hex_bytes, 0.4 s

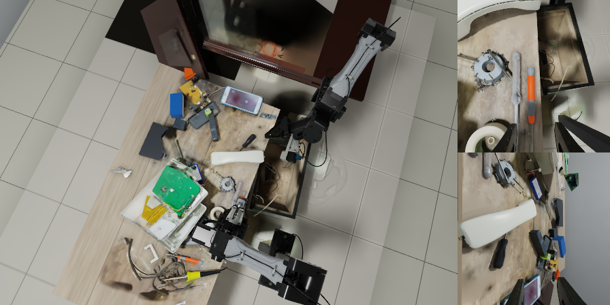R 141 987 284, -83 54 -11, -55 -81 18, 33. L 26 1072 24, 27 79 55, 92 -4 -39, 39. Camera 1153, -1 97 23, 100 1 0

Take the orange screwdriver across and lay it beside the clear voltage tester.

800800800800800800A208028028057FD80380991E
